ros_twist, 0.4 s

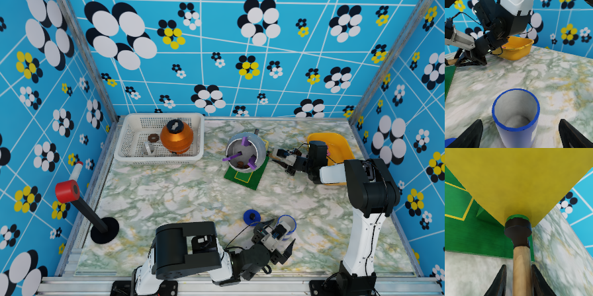R 491 -160 42, 57 71 -41, 80 -37 48, 28. L 164 -126 81, 66 -73 -18, -74 -67 -3, 85. Camera -126 86 876, 62 -2 -78, -1 -100 2

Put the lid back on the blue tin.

right_twist: {linear: {x: 0.000, y: 0.000, z: 0.000}, angular: {x: 0.00, y: 0.00, z: 0.00}}
right_gripper: {position: 0.028}
left_twist: {linear: {x: -0.002, y: 0.001, z: 0.010}, angular: {x: -0.02, y: -0.01, z: 0.01}}
left_gripper: {position: 0.086}
